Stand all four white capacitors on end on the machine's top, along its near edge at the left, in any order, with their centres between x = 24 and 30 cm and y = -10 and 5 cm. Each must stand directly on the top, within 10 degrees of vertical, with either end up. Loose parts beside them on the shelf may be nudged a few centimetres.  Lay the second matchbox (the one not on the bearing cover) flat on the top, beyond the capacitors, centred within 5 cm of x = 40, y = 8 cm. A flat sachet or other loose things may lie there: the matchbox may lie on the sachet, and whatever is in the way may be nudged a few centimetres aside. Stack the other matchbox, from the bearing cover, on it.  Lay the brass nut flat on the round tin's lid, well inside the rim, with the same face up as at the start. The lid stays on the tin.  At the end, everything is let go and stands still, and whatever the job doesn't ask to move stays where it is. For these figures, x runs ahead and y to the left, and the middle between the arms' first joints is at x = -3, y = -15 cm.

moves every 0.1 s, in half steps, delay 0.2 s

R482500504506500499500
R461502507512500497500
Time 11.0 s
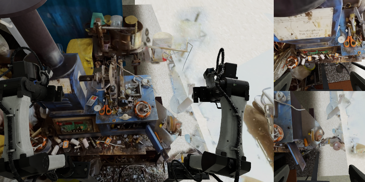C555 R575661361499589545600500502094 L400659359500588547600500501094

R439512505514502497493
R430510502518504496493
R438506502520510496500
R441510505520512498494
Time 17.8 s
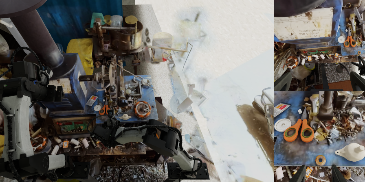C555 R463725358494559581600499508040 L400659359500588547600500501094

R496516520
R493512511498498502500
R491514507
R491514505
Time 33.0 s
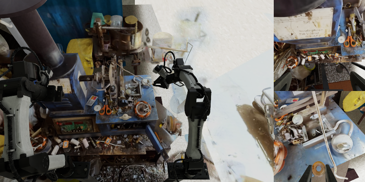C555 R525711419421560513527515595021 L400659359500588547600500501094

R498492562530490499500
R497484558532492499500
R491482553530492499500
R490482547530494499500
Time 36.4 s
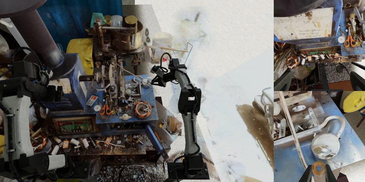C555 R523721427421560511522511597021 L400659359500588547600500501094

R491464529524500498500
R491466529522500498500
R491466529522500498500
R491464529522500498500
R491464529524500498500
R491464529524500498500
R500500500500500500500
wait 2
R497494510506500501500
R497490514510500501500
R497490514510500501500
R497490514510500501500
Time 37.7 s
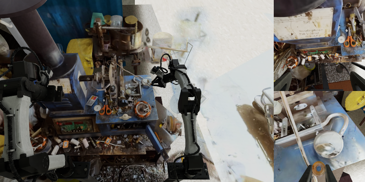C555 R523723426421560509522515596021 L400659359500588547600500501094

R490480523516500499500
R478460540528500499500
R472450548534500499500
R474452546532500499500
R482452543530500499500
R490454539528500499500
R497460536524502498500
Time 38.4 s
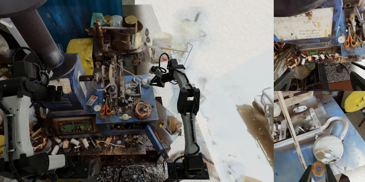C555 R520721427421560510521511597021 L400659359500588547600500501094

R497466534522502498500
R497468532522502498500
R497468532522502498500
R497468532522502498500
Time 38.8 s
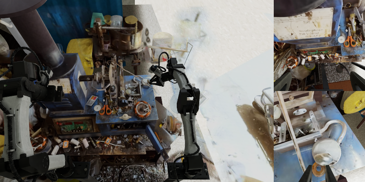C555 R520721428421560511521510597021 L400659359500588547600500501094

R497468532522502498500
R497468530520502498500
R498468528520502500500
R496468526518500500500
R496468524518500500500
R496468524518500500500
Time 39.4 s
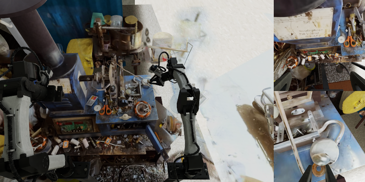C555 R520721429421560512522508597021 L400659359500588547600500501094

R496476520514500499500
R496476520514500499500
R496476518514500499500
R496480518514500499500
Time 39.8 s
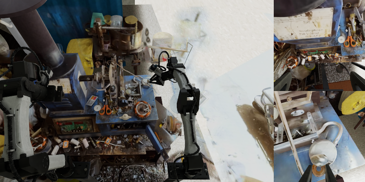C555 R520719430421560513522507597021 L400659359500588547600500501094

R497482516512500499500
R497482516512500499500
R497482516512500499500
R497482516512500499500
R497482516512500499500
R497482516512500499500
R497482514512500499500
R497484512510500501500
R497486508506500501500
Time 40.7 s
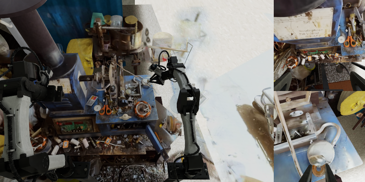C555 R520719431421560515522504598021 L400659359500588547600500501094

R498486504
R498486502
R498490500
R500490500
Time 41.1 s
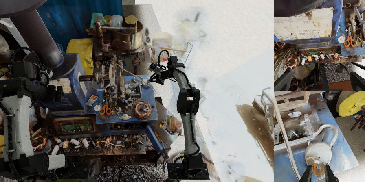C555 R519718432421560516522502598021 L400659359500588547600500501094

R500490500
R498490500
R498490500
R500490500
R500490500
R500490500
R498490500
R500490500
R484510503
R472528503500500498500
R470534503
R468542501
R472546501494502497500
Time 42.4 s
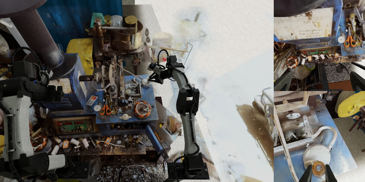C555 R515718432421559517521499598021 L400659359500588547600500501094

R484544501492504499500
R490550499492504499500
R494552497490504499500
R496552498492502499500
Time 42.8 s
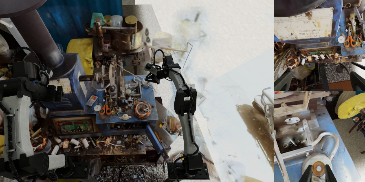C555 R512719433421559518521499598021 L400659359500588547600500501094

R494550497492502499500
R496536496494500499500
R501522494494500499500
R503520494
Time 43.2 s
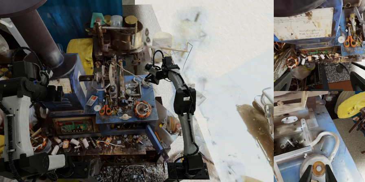C555 R511721434421559518522499598021 L400659359500588547600500501094

R503522494
R503522494
R503522494
R503522494
R503522494
R503522494
R503522494
R503522494
R503522494
R503520494
R503514494
R502508496
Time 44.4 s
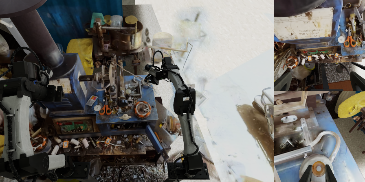C555 R511722433422559518522500598021 L400659359500588547600500501094

R502508496
R502508496
R502508496
R502508496
R502508496
R502508496
R502508496
R502508496
R502508496
R502508496498500500522
R502508496498500502522
R502508496498500502513
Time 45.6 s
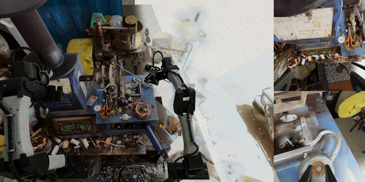C555 R511722433422559518522500598036 L400659359500588547600500501094

R502508496
R502506496
R502506496
R502504498
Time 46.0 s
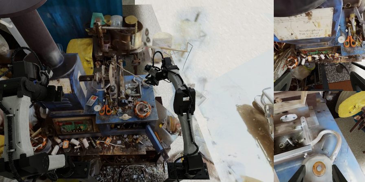C555 R511723433422560517522500598042 L400659359500588547600500501094

hold
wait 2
R502464502508500503500
R499428506514500503500
R510410499514500503500
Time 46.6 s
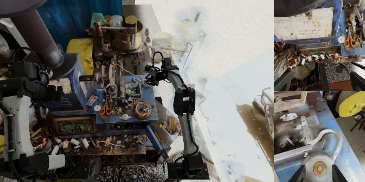C555 R511724433422560517522501598042 L400659359500588547600500501094

R523392494514498503500
R540386481510498503500
R555388471506498503500
R561396465504506496500
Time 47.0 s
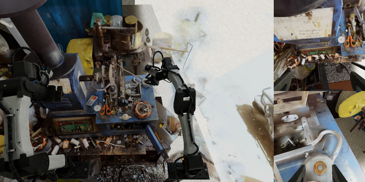C555 R514719432422560517522500598042 L400659359500588547600500501094

R556406455501512492500
R540418433497514486500
R527422424498518482500
R519434449503514484500
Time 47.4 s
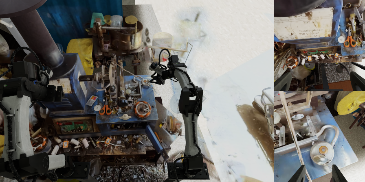C555 R522712424425564518528506596042 L400659359500588547600500501094

R514438453507518485506
R513446447507520485506
R514456437501520484500
R515446439507522485500
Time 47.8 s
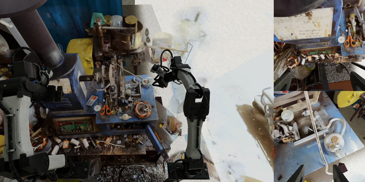C555 R525710412432571519536509593047 L400659359500588547600500501094

R517442441511526485500
R522450432510528483500
R520452432512530483506
R520454434513530485506
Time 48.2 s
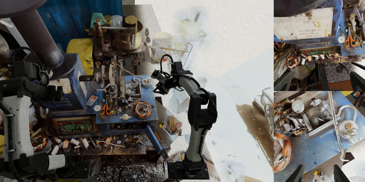C555 R527707401439576523544509589047 L400659359500588547600500501094

R521462428511532485500
R518464457513524489500
R514466459515526489500
R510470453515528489500
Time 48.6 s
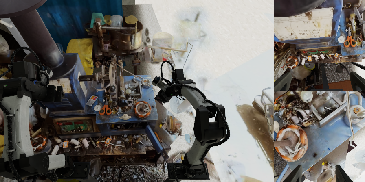C555 R529705387448580529555506583053 L400659359500588547600500501094

R510476429515532489500
R508468455517526491500
R495466465519530494506
R481472466519534492506
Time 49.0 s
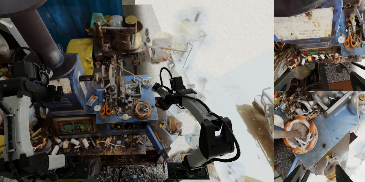C555 R528705375455582534563502578053 L400659359500588547600500501094

R470480449519538492500
R462476452521542494500
R461472466524548496500
R466474481524548498500
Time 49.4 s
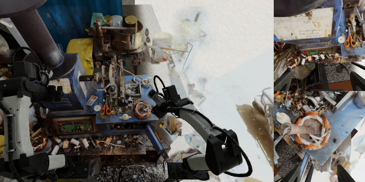C555 R521706365462584540570497572058 L400659359500588547600500501094

R469492487524550496506
R473506492524552496506
R469518489525550494500
R484514503520542496500
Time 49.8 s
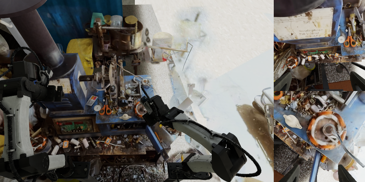C555 R510708356474583550580489560063 L400659359500588547600500501094

R483522507522542498500
R479524506526544500500
R466536499528544501500
R454540500530540503505
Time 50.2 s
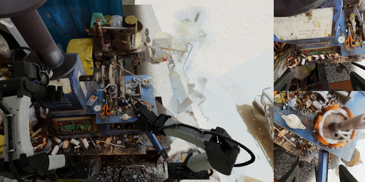C555 R506714353484582555586484549063 L400659359500588547600500501094

R453534512533540509505
R446524521535540513500
R457496528533532517500
R453496528533528517500
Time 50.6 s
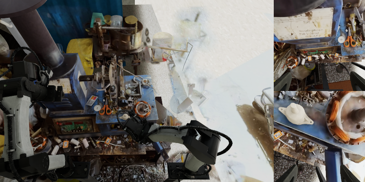C555 R498728348495580560590477537067 L400659359500588547600500501094

R455506526533526517500
R450530518533526513500
R463522515529522511500
R462520519529520513505
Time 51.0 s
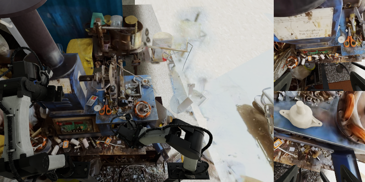C555 R491737348500575567594477526067 L400659359500588547600500501094

R458520522531520515505
R450534520533520515500
R464522517529518513500
R464522517529516513500
